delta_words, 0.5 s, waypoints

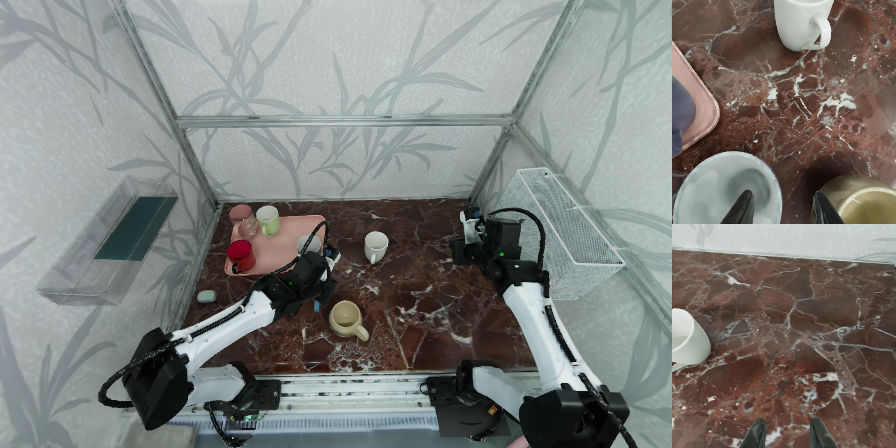R 348 646 465, -9 64 76, 99 0 11, 23. L -23 733 394, 41 72 56, 83 -3 -56, 33. Camera 889, 0 77 64, 100 0 0

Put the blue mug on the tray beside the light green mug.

R right 0 open 1 L right 4 down 52 away 10 tipnear 5 ccw 1 tipleft 5 open 1
